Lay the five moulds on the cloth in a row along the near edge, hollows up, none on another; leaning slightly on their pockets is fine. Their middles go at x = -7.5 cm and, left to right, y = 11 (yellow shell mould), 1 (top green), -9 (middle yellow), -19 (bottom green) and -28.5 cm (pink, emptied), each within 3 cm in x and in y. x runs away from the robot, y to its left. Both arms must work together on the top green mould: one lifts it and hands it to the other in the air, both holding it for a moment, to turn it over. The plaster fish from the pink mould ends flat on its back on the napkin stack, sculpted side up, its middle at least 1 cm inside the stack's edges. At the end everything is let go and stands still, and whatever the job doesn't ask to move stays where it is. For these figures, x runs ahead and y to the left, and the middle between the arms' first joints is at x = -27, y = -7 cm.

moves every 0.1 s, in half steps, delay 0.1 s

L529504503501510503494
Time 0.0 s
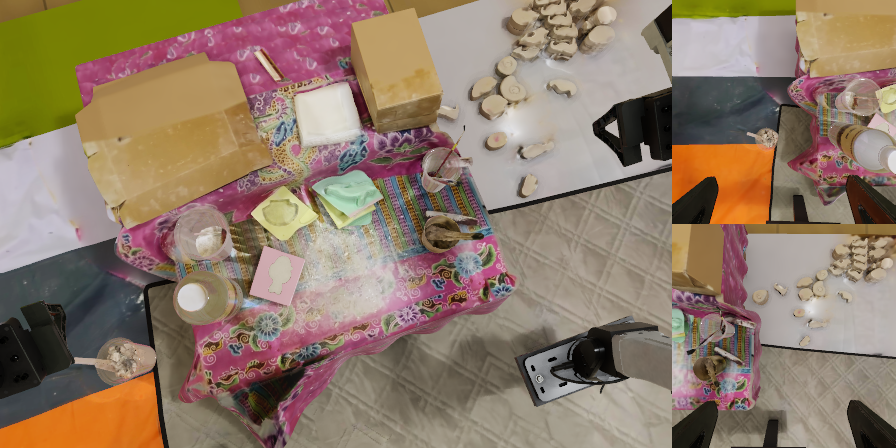C576 R589636316484588545595500533092 L417634255481586546594502535093

L561510504503520508494
L607516505506534513486
L637514501510542519489
L646520500511546521484
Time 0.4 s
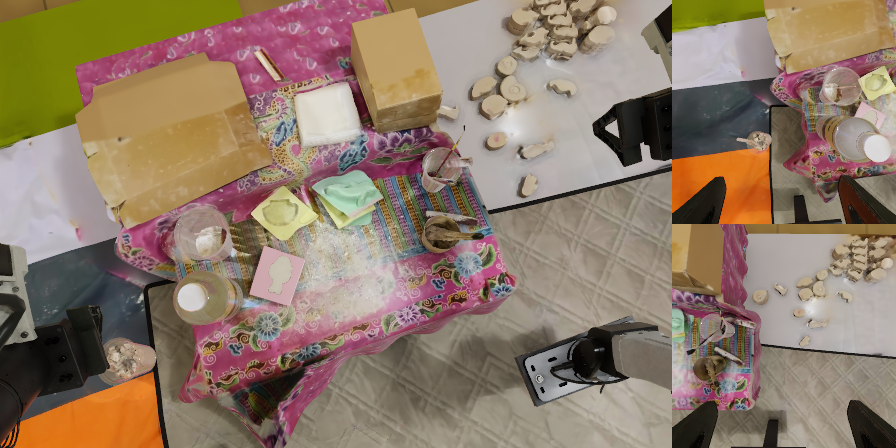C576 R589636316484588545595500533092 L430637257486585550598505518079

L641526501510544523489
L631544505509544531484
L621556508513544537488
L595572509516542547485
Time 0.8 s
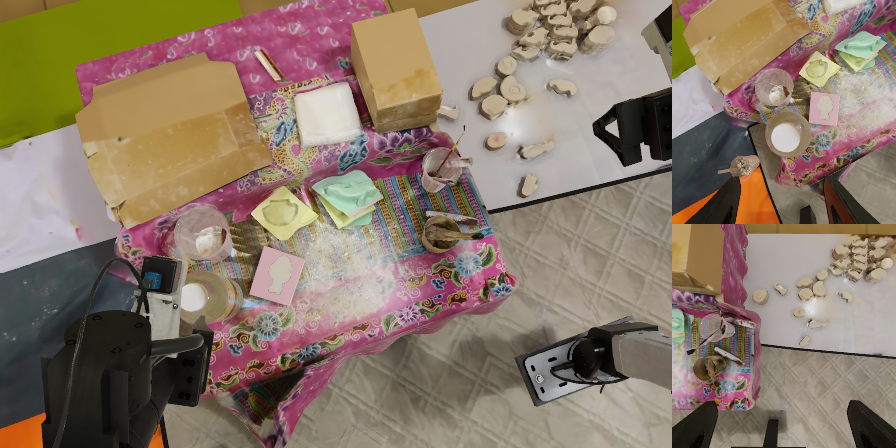C576 R589636316484588545595500533092 L459643258497581559597517482058

L572580508520542555491
L544588508523542562489
L529592509525544570492
L520594510525546574489
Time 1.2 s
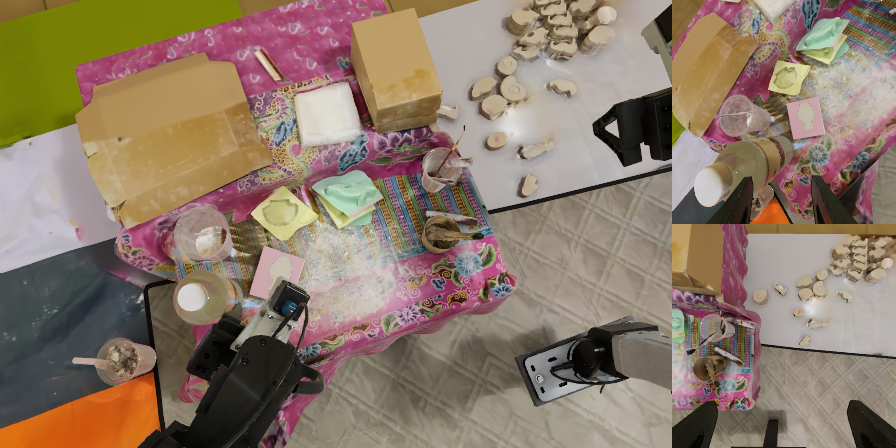C576 R589636316484588545595500533092 L476659260497573568581541459041

L520596510526550577492
L513602509524548578491
L509612505520548581494
L492618503517538577500
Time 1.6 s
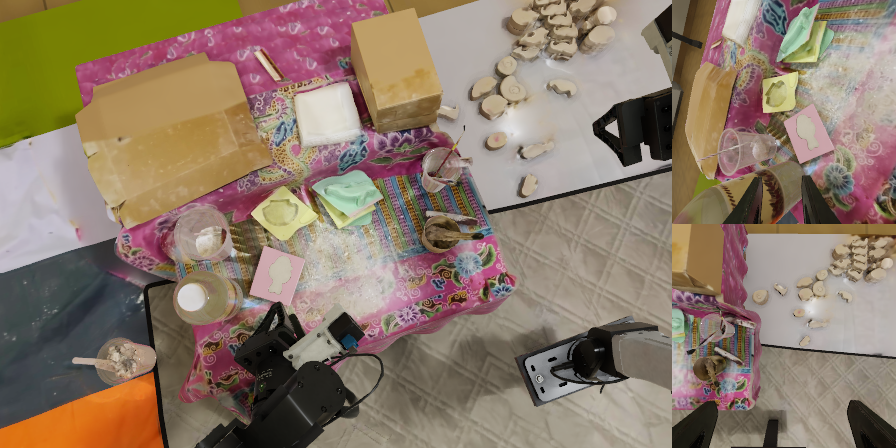C576 R589636316484588545595500533092 L483676263496560580552569451029

L481618499514532570500
L473608498510524562500
L472600496508520557500
L474578494505516547500
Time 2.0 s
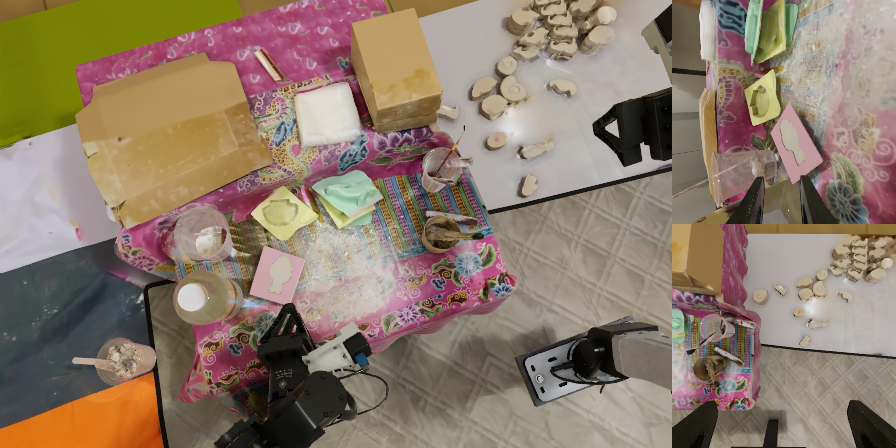C576 R589636316484588545595500533092 L484695264495549587524585453027

L475562493502512539500
L481532495501506526500
L487514495499502519500
L491502496500500511500
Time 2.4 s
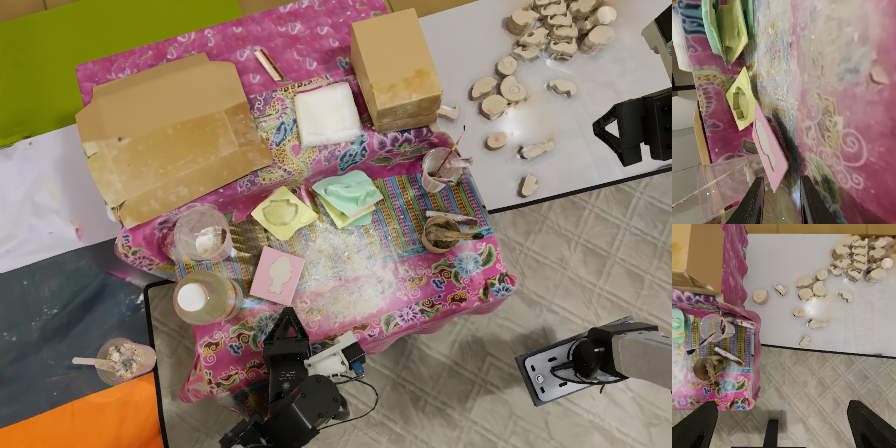C576 R589636316484588545595500533092 L482704264494547588507588454027

L492500499502500507500
L492500499
L492500499
L494500498
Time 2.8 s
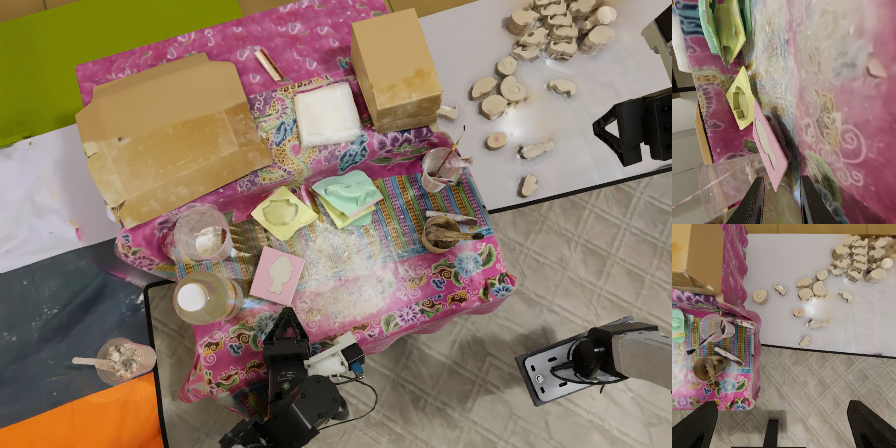C576 R589636316484588545595500533092 L481704264493547588505588454027

L496500499
hold
hold
hold
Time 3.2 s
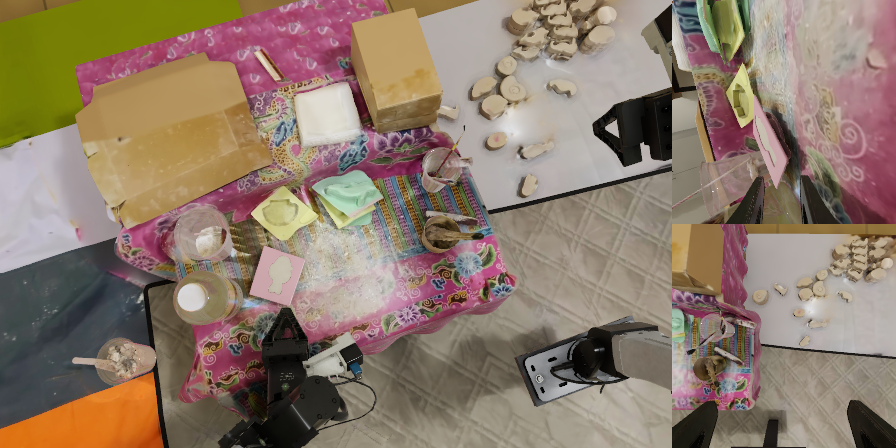C576 R589636316484588545595500533092 L480704263492546588503589454027

hold
L499510502
L499518504
L496520511
L495514519
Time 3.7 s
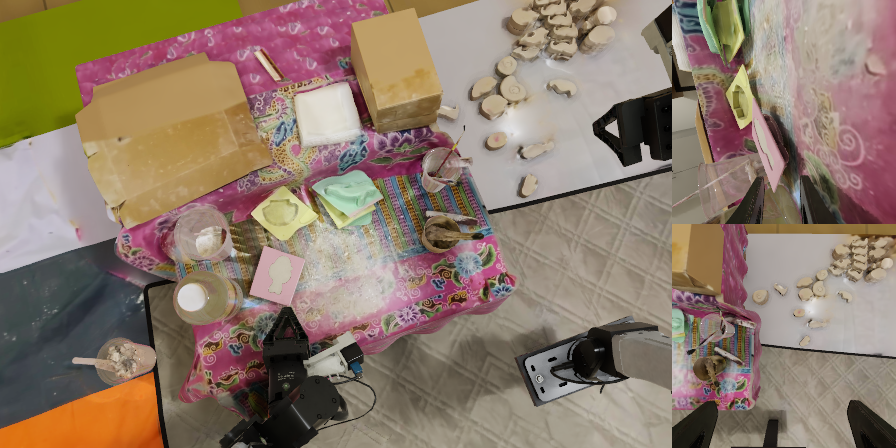C576 R589636316484588545595500533092 L481705264492545589504589455027

L494508526
L501504530
L509500533
L514496535500504496500
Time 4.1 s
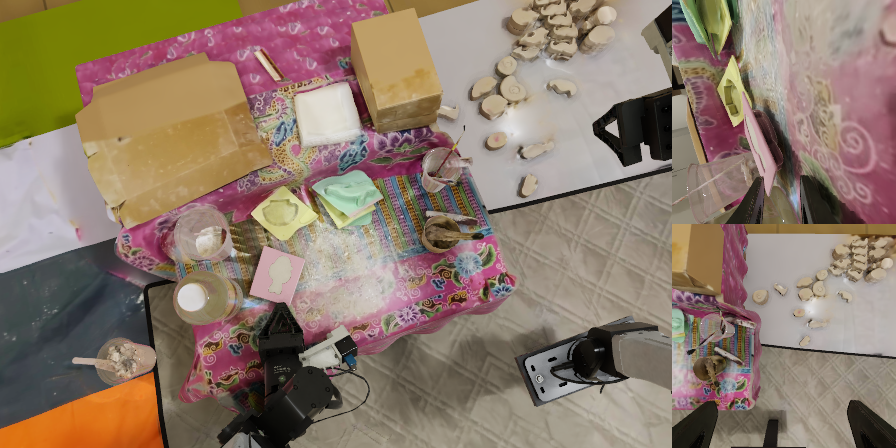C576 R589636316484588545595500533092 L478708266490546588502589454027

L516492532500504494500
L515492527500504494500
L515492523502504494500
L516492519502504494500
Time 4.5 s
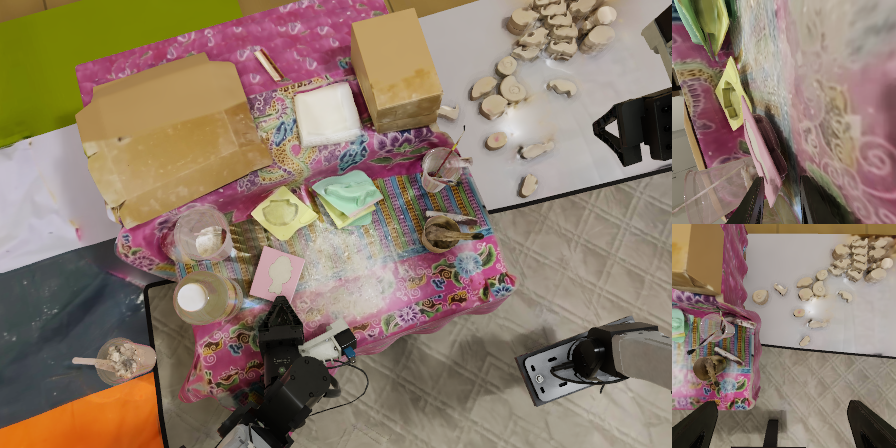C576 R589636316484588545595500533092 L478708269490547588502588453027

L514492518502504494500
L512492518500502494500
L513492516500502494500
L513492516500502494500
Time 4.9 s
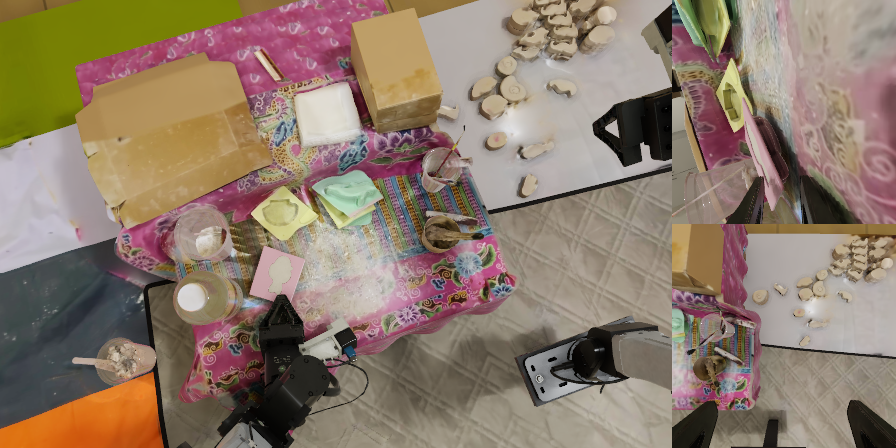C576 R589636316484588545595500533092 L478708269490546588502589454027

L510492513
L506496507
L503496503
L504496501
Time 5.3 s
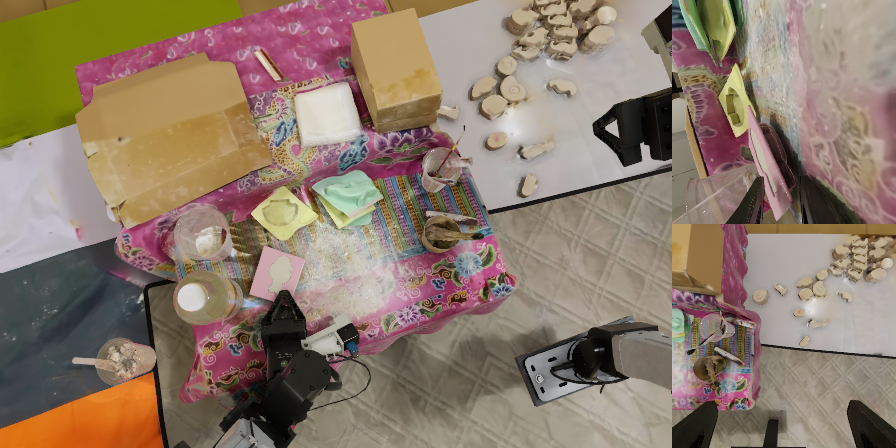C576 R589636316484588545595500533092 L479707271492547588503588453027

L501496503
L501496503
L500496500
hold
hold
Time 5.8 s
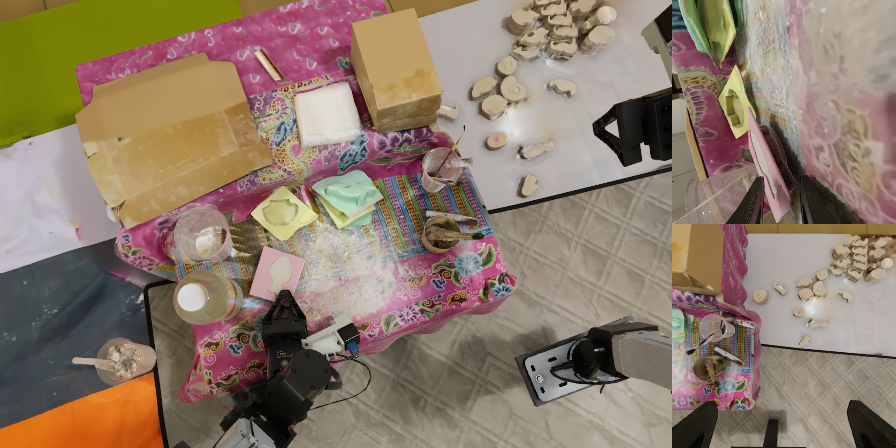C576 R589636316484588545595500533092 L480707271492547588503588453027

hold
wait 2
L500500500500500500494
L500500500500500500494
L500500500500500500488
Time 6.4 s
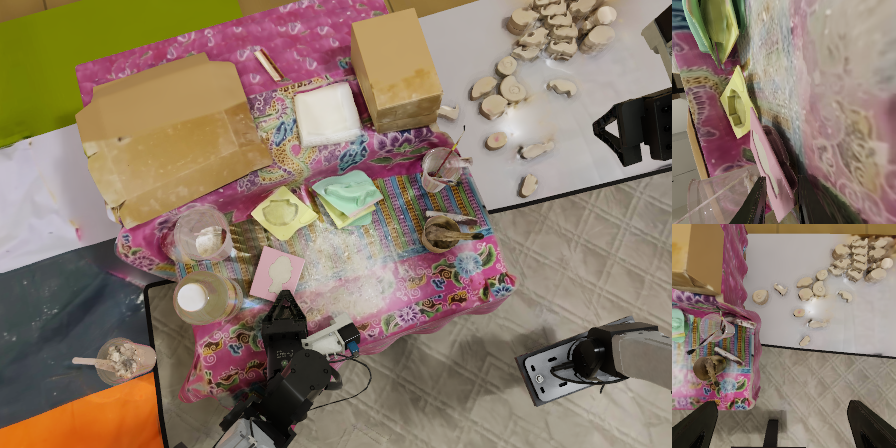C576 R589636316484588545595500533092 L480707271492547588503589454024

L500500500500500500488
L500500500500500500490
L500500500500500500493
L500502500500500500494
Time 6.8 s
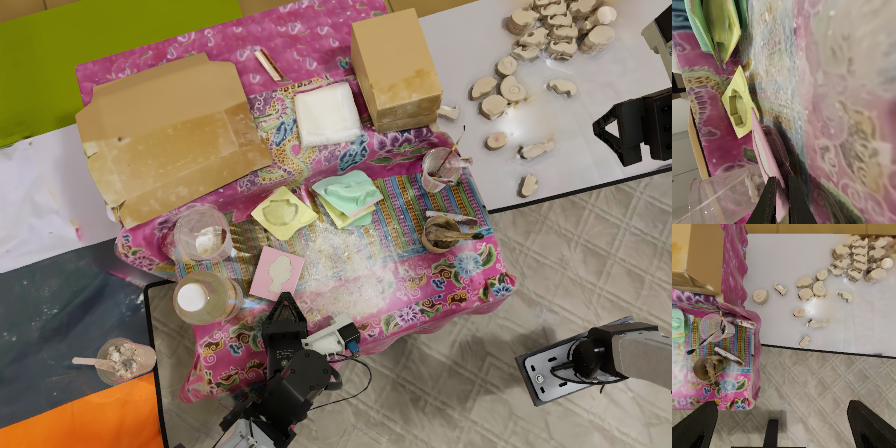C576 R589636316484588545595500533092 L480706271492545589504589455010

L498512495497500503495
L497520492494502504495
L497522490492502503495
L497530486489504506495
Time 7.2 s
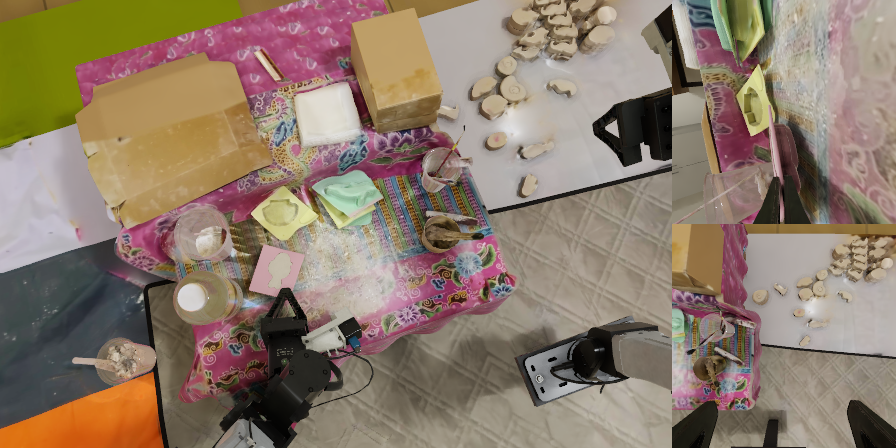C576 R589636316484588545595500533092 L480703273491541591507591459005

L498534484487506506500
L498536482487506506500
L496536481486506508500
L503522482491506507504
L510508480497506507500
L520484486505502504500
L531462491511498500500
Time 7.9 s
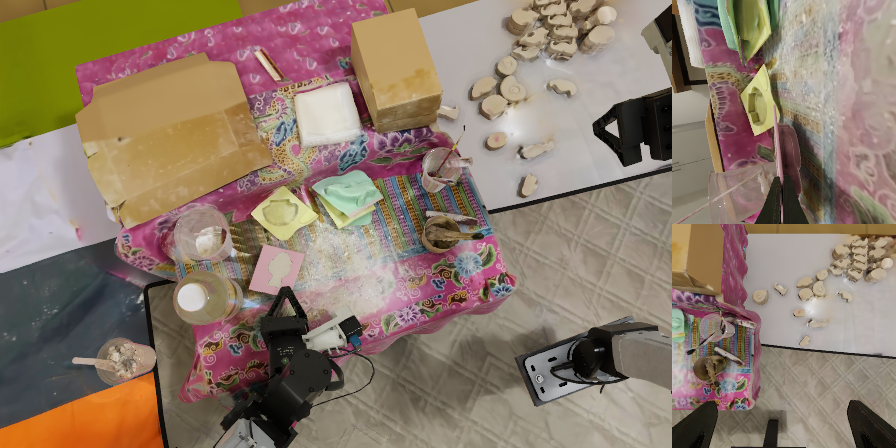C576 R589636316484588545595500533092 L480702273490540591507592460004

L554430510518488486500
L572402530525478469500
L588376551535468454500
L585352563543456444500
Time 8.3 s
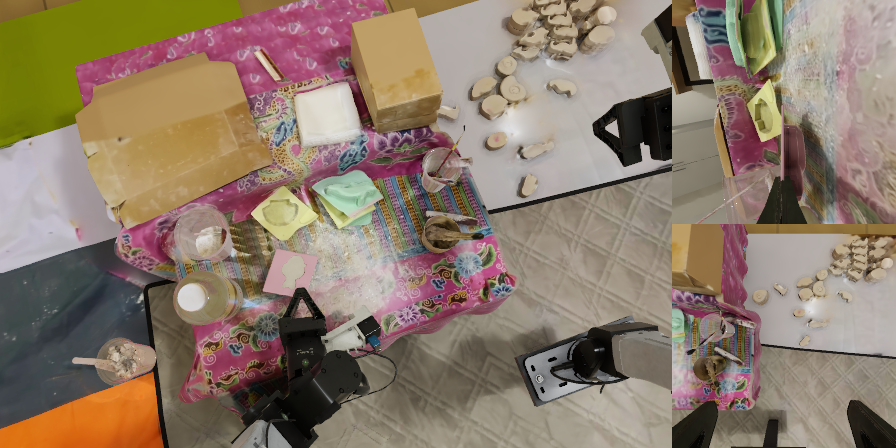C576 R589636316484588545595500533092 L488698274488540591508592460003

L565354581546442441500
L549370590545434440500
L535388597545430440500
L528392601545428438500
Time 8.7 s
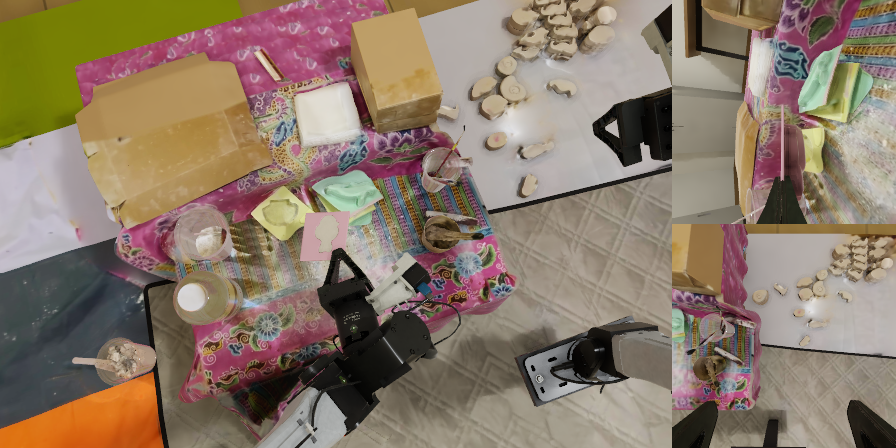C576 R589636316484588545595500533092 L502681287475533591535591477003

L517398601547430439500
L508400602550432438500
L497412614550442427500
L491422629551452417500
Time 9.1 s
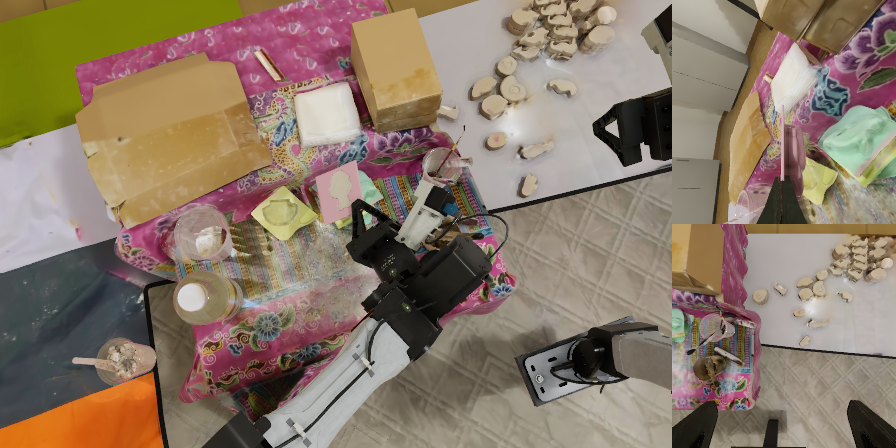C576 R589636316484588545595500533092 L508672304456533583558582499003

L483436618544464425500
L483454599535476438500
L494468555523488462500
L501474526517494479500
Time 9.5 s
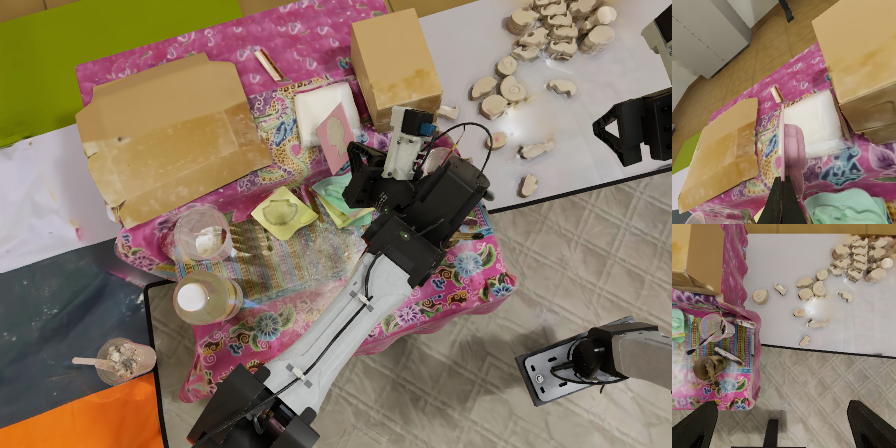C576 R589636316484588545595500533092 L506666322453536580580556523003

L504474512513494488500
L501470509514494492500
L499468508512494496500
L497468507513494499500
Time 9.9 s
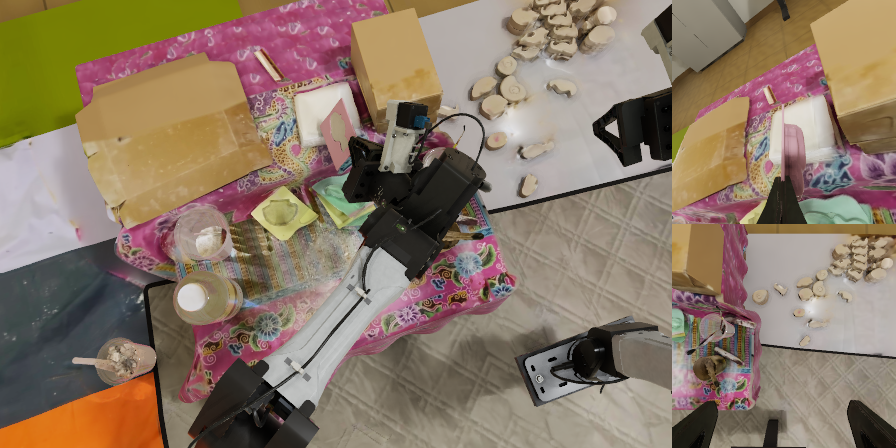C576 R589636316484588545595500533092 L506667323455538581583550523003

L497470507511494498500
L495478502508494501500
L494486500506494502500
L494496498
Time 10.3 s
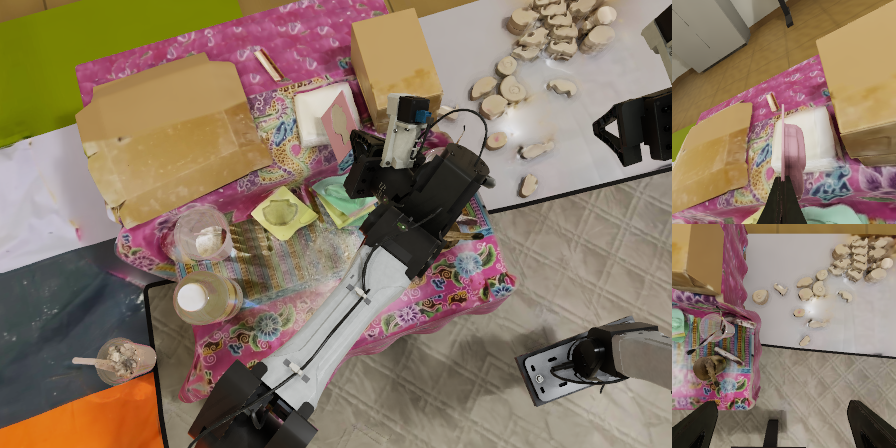C576 R589636316484588545595500533092 L506664324454535582584548527003

hold
hold
hold
hold
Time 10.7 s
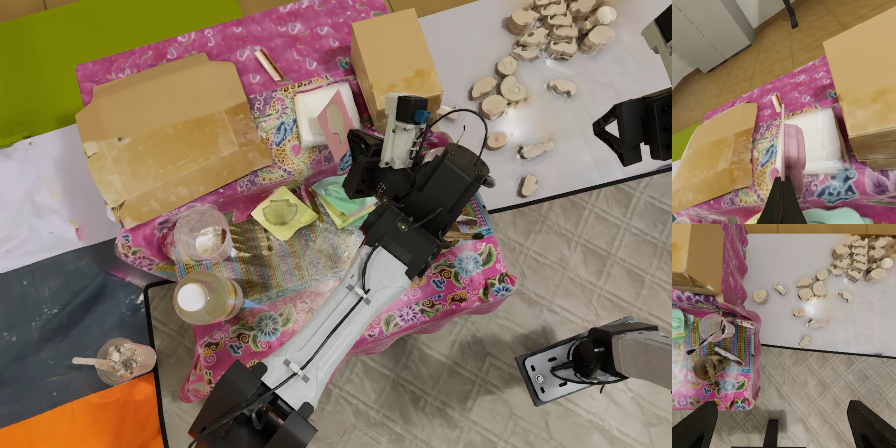C576 R589636316484588545595500533092 L506663324452533581583548529003

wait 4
L499502513503502486490
L497506525507502475498
L494512538513502462498
L486520546512502453498
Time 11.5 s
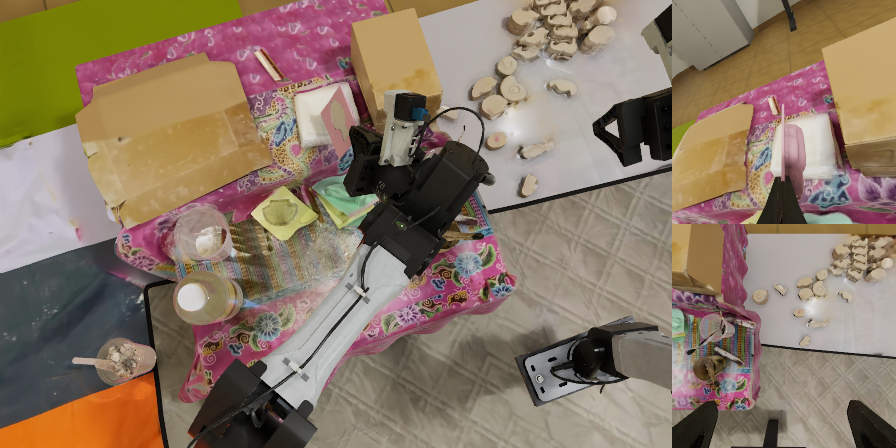C576 R589636316484588545595500533092 L506662326455533583586541531003

L486528548511504449498
L490536548509506448498
L493544540511506444498
L492554531510508442498
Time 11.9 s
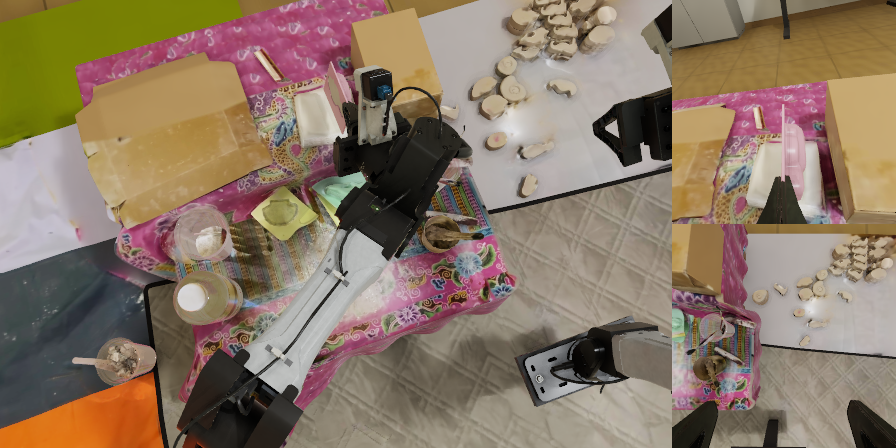C576 R589636316484588545595500533092 L504661335463534587593512535003

L488560515511508433498
L484556498514510426498
L482538486518510419498
L479512481522510414498
